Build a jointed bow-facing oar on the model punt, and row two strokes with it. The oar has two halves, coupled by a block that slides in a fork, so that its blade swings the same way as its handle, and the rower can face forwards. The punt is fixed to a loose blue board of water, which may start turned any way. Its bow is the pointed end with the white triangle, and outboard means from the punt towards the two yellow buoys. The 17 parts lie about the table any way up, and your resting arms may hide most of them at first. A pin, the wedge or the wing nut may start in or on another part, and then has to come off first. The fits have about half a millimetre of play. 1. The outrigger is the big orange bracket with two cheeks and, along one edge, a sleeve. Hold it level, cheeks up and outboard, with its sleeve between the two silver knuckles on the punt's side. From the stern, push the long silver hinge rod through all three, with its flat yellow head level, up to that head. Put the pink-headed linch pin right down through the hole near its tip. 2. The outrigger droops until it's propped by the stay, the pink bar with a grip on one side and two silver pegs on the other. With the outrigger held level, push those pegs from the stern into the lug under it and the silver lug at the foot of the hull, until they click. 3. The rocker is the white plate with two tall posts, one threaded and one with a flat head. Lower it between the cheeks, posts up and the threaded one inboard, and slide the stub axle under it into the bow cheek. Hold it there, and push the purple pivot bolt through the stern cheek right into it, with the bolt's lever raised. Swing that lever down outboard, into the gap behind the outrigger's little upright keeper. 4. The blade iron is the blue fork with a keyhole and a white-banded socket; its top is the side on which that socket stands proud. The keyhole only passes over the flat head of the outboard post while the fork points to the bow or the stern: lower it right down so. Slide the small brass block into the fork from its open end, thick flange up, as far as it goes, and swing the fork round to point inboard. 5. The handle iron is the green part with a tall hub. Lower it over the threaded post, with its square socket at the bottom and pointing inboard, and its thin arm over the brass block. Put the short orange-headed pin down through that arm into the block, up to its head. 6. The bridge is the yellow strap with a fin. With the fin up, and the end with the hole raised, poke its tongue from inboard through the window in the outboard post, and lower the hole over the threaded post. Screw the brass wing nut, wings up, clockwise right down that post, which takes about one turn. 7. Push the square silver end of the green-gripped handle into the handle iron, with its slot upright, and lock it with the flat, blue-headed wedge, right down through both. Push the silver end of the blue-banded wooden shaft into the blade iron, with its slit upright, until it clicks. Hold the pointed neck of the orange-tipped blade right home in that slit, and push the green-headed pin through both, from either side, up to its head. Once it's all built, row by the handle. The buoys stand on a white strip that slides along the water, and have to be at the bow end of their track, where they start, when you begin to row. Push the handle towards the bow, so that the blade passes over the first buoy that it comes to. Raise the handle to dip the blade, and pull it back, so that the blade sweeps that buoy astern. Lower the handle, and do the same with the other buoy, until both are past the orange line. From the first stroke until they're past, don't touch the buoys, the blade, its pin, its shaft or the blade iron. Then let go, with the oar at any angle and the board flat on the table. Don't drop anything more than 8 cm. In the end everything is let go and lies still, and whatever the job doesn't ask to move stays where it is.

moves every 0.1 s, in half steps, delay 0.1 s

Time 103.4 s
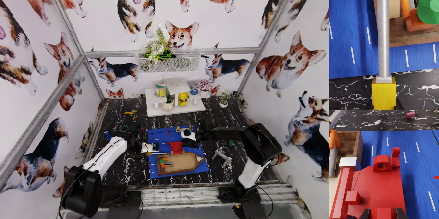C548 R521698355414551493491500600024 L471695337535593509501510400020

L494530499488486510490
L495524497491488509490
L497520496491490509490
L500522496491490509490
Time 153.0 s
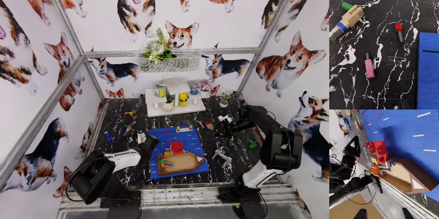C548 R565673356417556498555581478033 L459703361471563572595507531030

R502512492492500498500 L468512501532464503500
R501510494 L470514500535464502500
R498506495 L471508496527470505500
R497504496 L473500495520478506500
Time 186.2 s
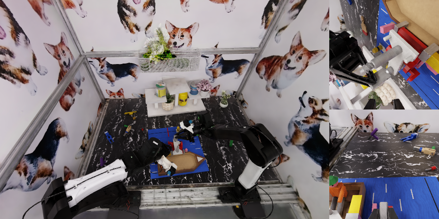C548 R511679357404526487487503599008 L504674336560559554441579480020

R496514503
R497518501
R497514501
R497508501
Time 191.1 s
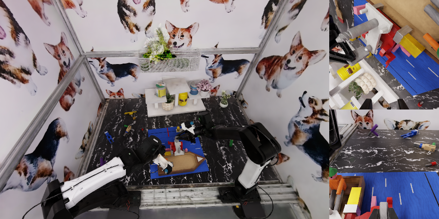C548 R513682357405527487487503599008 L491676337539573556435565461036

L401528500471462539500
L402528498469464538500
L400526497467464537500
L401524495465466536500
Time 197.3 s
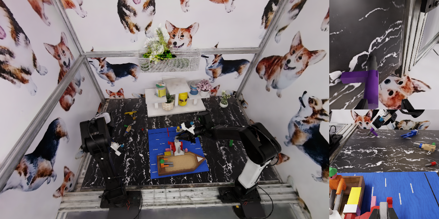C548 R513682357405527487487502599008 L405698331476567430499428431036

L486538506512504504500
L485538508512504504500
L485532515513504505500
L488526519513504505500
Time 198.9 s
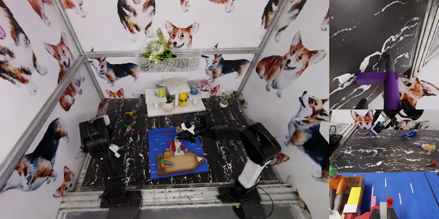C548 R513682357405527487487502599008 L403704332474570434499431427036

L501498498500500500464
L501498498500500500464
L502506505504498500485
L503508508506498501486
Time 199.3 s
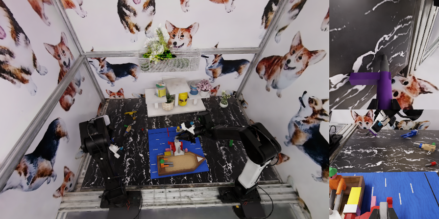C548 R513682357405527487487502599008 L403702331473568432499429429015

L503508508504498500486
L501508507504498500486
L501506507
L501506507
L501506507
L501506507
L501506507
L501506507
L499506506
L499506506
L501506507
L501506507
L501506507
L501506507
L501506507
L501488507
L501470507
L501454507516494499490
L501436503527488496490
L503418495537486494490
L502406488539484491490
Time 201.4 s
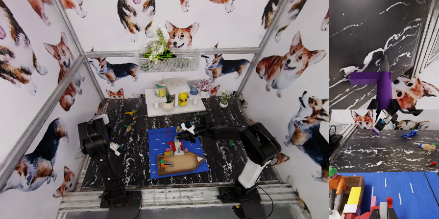C548 R513682357405527487487502599008 L404699334478578442502441419015

L507406483538486488490
L512414481535488485490
L529426484534490482490
L544434489537492481490
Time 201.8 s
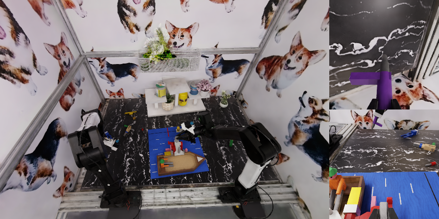C548 R513682357405527487487502599008 L404689335486591461508462408015

L558448492539494477490
L567460492538494475490
L573474491536494474490
L573480493537494472490
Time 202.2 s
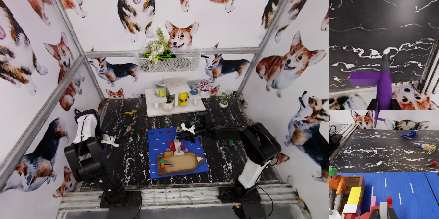C548 R513682357405527487487502599008 L412683337496598483509484402015

L573482498540494471490
L576482501541496469490
L576484506542496468490
L576486506542498468490
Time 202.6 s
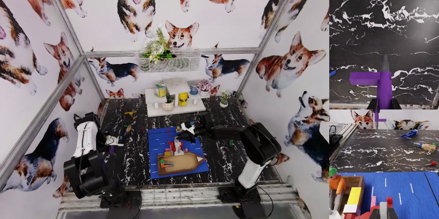C548 R513682357405527487487502599008 L422683339510599504509504401015

L577486509541500465490
L576486510541502465490
L577484513542504463490
L577484513542506463490
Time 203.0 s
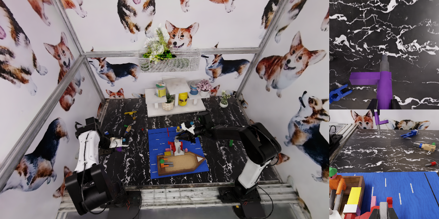C548 R513682357405527487487502599008 L432683341525594524510522403015

L576480515541508461490
L578478516541512461490
L577478518541514461490
L578478516541516461490
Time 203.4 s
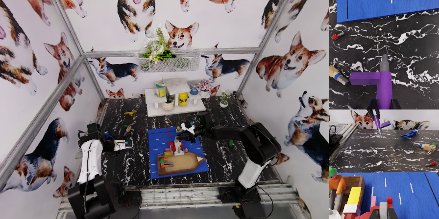C548 R513682357405527487487502599008 L442683342542582539512537408015

L578476516541518461490
L579472517541520461490
L578470516541524461490
L577470518541526461490
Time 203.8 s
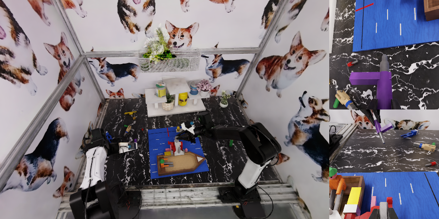C548 R513682357405527487487502599008 L452683345559566547511551415015

L575468517538528461490
L575468517538528461490
L570468517537530463490
L569470516537532463490
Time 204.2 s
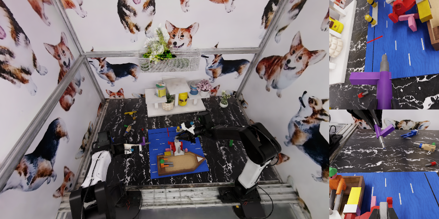C548 R513682357405527487487502599008 L463683347575547547510562422015

L569470516536534465490
L567470515537536468490
L565470514537536472490
L562472515536534474490
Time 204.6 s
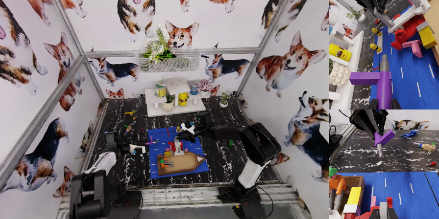C548 R513682357405527487487502599008 L474683349588528537507570429015

L562488515528524481490
L562504515523514487490
L543514513517504493490
L522520518515498497490
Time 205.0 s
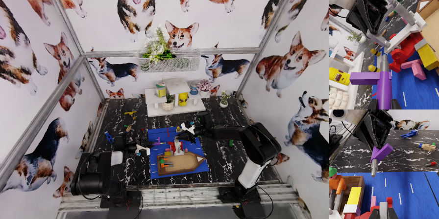C548 R513682357405527487487502599008 L484688348595519526504574433015

L505506521514492498490
L501506519513492500490
L502506514512494499490
L503514511507496499490
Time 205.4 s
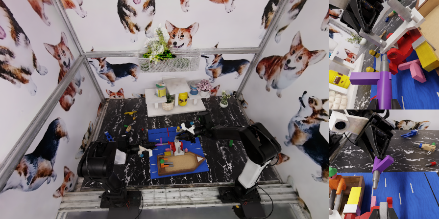C548 R513682357405527487487502599008 L485691350594517529506577436015

L505518507504496500490
L506510505506496501490
L507508508506496501490
L507508508504494502490
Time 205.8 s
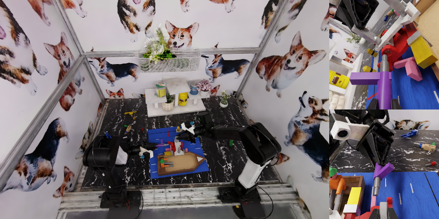C548 R513682357405527487487502599008 L486694350595516528506577437015

L509510509502494501490
L510508507502494501490
L510508507
L507504508502494501490
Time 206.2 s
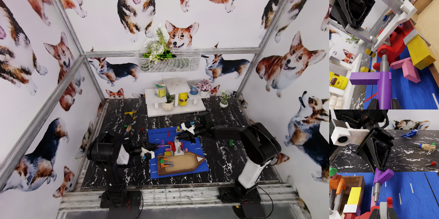C548 R513682357405527487487502599008 L488697350595516528506577437015

L503500508502494501490
L500496509
L499498506
L499498506
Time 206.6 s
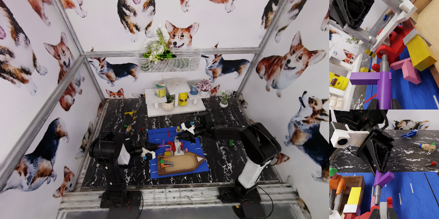C548 R513682357405527487487502599008 L488697351594516529506578438015

L500500504
L498500504
hold
hold
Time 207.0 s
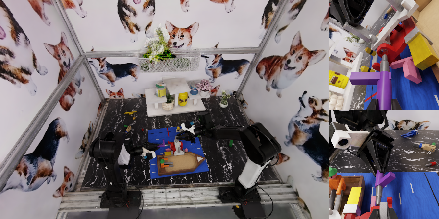C548 R513682357405527487487502599008 L488697351594516531507578438015

hold
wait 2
L504496500
L509496500
L513494500
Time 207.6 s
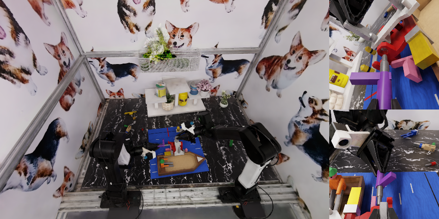C548 R513682357405527487487502599008 L489698351594517531507577437015

L515494501
L514494503504498500490
L513494505
L513494505
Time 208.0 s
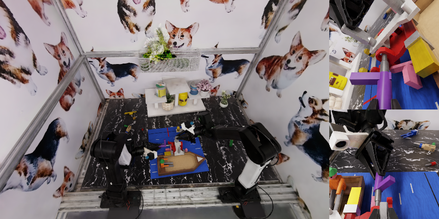C548 R513682357405527487487502599008 L491697351594517531506578437015

L513496505
L509498505
L504498505
L502500505
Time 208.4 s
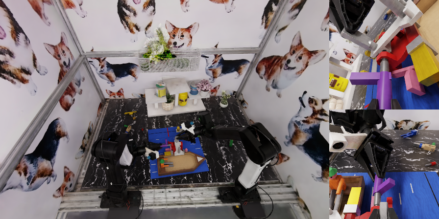C548 R513682357405527487487502599008 L493697351594517531507578438015

hold
hold
hold
hold
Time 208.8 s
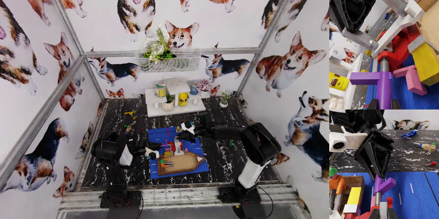C548 R513682357405527487487502599008 L493696351593517532507578438015

hold
hold
hold
hold
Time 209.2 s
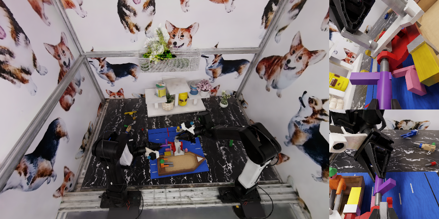C548 R513682357405527487487502599008 L493697351593517532507578438015

hold
L504498502
L506500501
L511500501502498501490
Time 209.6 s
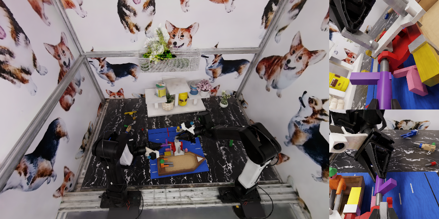C548 R513682357405527487487502599008 L493696352594516531507579438015

L512500502
L508500502
hold
hold
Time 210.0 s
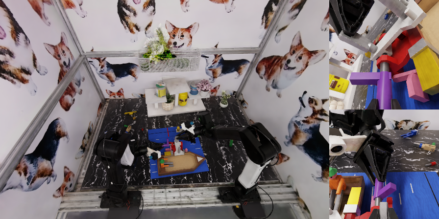C548 R513682357405527487487502599008 L495697352593517532507579439015

hold
hold
L505498503
L511498501
L515498501
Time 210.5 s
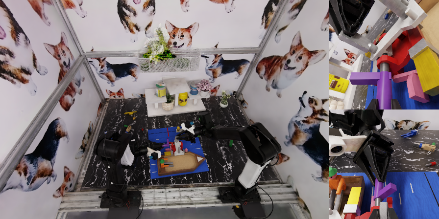C548 R513682357405527487487502599008 L496697352593517532507579439015

L517498502500502500490
L517496502
L521496502
L515496501
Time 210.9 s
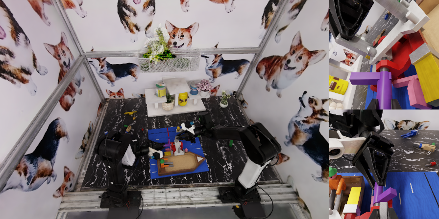C548 R513682357405527487487502599008 L498697352593517532507579439015

L509496500
L504496500
L503496499
L503496499
